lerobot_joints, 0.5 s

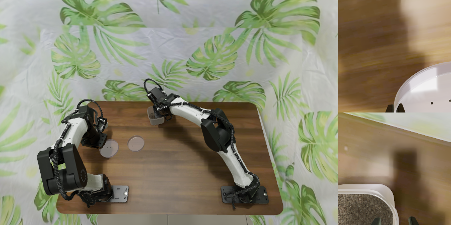R joints 46 136 114 -44 15 28, 417 62 54, 46 11 -88, 25 -97 1, 25. L joints 14 81 49 -60 0 25, 208 362 64, -1 0 -100, -18 -98 0, 3. Camera -143 8 919, 54 2 -84, 1 -100 -2
{"right_j1.pos": 46.1, "right_j2.pos": 135.8, "right_j3.pos": 113.7, "right_j4.pos": -43.7, "right_j5.pos": 14.7, "right_j6.pos": 28.3, "right_grip.pos": 27, "left_j1.pos": 14.2, "left_j2.pos": 80.7, "left_j3.pos": 49.5, "left_j4.pos": -59.6, "left_j5.pos": 0.0, "left_j6.pos": 24.5, "left_grip.pos": 3}

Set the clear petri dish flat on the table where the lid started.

{"right_j1.pos": 47.2, "right_j2.pos": 132.8, "right_j3.pos": 123.7, "right_j4.pos": -56.1, "right_j5.pos": 14.8, "right_j6.pos": 28.4, "right_grip.pos": 27, "left_j1.pos": 14.2, "left_j2.pos": 80.7, "left_j3.pos": 49.5, "left_j4.pos": -59.6, "left_j5.pos": 0.0, "left_j6.pos": 24.5, "left_grip.pos": 0}
